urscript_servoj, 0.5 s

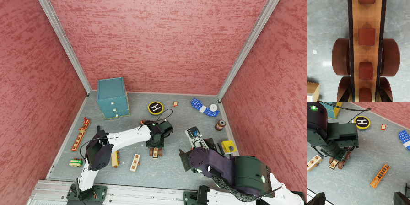R joints 73 54 91 -90 36 31, 141 -186 360, 69 28 -67, 46 -88 12, 89. L joints -56 121 100 -61 -5 -56, 258 -47 77, 13 -6 -99, 1 -100 6, 31. Camera -78 -48 896, 63 3 -77, 6 -100 1
servoj([1.2780, 0.9486, 1.5810, -1.5784, 0.6231, 0.5326]) # right
rq_move(13) # right
servoj([-0.9701, 2.1068, 1.7402, -1.0711, -0.0872, -0.9814]) # left
rq_move(171) # left

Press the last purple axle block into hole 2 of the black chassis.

servoj([0.8505, 0.9192, 1.5190, -1.5608, 0.5151, 0.0299]) # right
rq_move(14) # right
servoj([-0.9687, 2.1247, 1.7029, -1.0558, -0.1599, -0.9719]) # left
rq_move(255) # left
